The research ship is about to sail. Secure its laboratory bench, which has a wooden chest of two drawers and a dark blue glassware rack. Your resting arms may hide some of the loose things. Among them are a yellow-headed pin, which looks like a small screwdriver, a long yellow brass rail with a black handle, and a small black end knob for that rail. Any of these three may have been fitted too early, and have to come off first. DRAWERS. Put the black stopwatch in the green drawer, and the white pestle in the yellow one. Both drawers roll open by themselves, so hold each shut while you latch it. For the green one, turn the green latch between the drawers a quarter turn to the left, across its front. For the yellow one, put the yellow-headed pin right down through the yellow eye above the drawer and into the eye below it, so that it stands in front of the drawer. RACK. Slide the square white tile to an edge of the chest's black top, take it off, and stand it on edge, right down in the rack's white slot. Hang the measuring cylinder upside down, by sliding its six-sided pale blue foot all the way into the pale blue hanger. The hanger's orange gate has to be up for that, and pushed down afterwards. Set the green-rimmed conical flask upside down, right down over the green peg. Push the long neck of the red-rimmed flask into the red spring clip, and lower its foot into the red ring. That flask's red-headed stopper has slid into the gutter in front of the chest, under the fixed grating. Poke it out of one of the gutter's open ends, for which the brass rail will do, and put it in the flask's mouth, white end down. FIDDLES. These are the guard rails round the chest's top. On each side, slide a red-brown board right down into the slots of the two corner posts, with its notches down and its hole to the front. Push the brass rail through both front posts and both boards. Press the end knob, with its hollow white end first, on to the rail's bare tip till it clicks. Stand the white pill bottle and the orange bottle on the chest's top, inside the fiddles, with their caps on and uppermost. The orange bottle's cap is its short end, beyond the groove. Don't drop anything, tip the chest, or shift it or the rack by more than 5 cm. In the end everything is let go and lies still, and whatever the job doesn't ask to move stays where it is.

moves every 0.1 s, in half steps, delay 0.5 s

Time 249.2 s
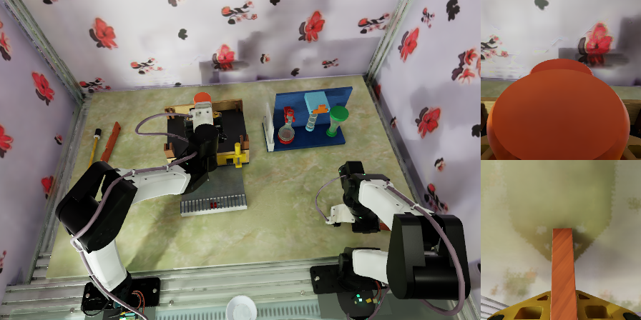C559 R591708318550586493516499599007 L467666391487514598599497513051

L497544488
L496546489494502502490
L496546489493500503490
L496540489493500503490
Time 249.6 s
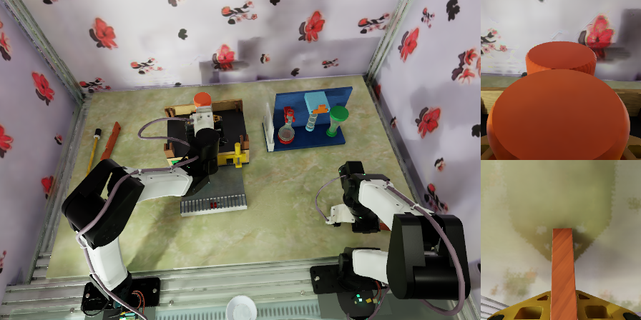C559 R591708318550586493516499599007 L467670391487514598599498513051

L496534489494502502490
L496532489
L496532489
L494534490
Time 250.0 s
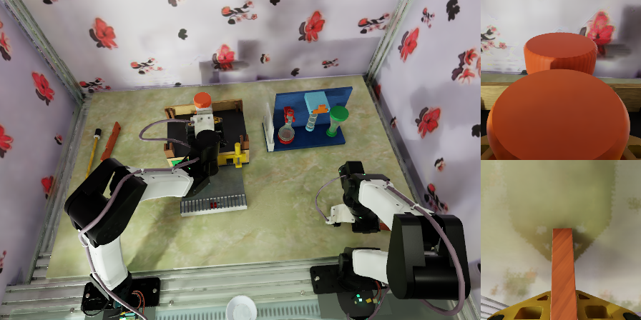C559 R591708318550586493516499599007 L467672391487515598599498513051

L496528491
L499516496
L502504499
hold
hold
